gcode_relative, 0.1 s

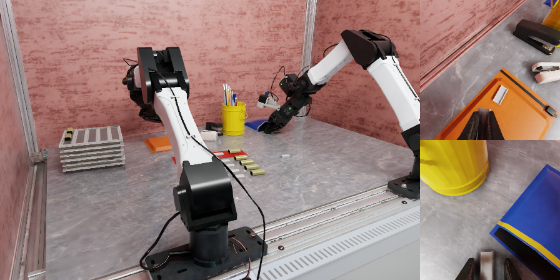R 546 -227 16, 50 40 -77, 62 -78 0, 34. L 626 167 78, 49 -58 -65, -77 -64 0, 13. Camera -370 485 360, 85 -42 -32, -44 -90 0

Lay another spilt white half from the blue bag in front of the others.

T1 G91 G1 X0.4 Y-0.4 Z0.2 A-0.1 B-0.1 C-0.1 S34.2
T2 G91 G1 X1.0 Y0.6 Z0.2 A0.1 B-0.2 C0.1 S7.1
